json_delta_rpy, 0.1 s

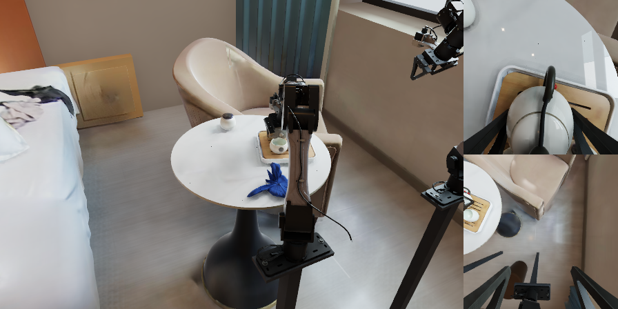R 274 -351 302, 46 0 -89, 2 -100 1, 92. L 496 69 50, 41 -5 -91, -10 -99 1, 83. Camera -483 705 761, 75 -33 -58, -41 -91 -1

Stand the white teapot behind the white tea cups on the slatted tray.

{"left": {"grip": 0.84}}
